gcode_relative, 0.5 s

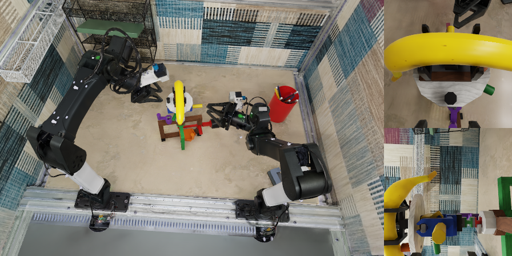R 315 -84 215, 37 93 -3, 0 -3 -100, 35. L 302 100 302, 13 -70 -71, -99 -15 -3, 32. Camera -184 -28 946, 49 1 -87, 6 -100 2

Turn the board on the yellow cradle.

T1 G91 G1 X-0.3 Y0.0 Z0.0 A-0.3 B0.1 C-0.2 S35.4
T2 G91 G1 X-0.5 Y0.2 Z-0.1 A0.2 B-0.1 C-0.1 S33.1
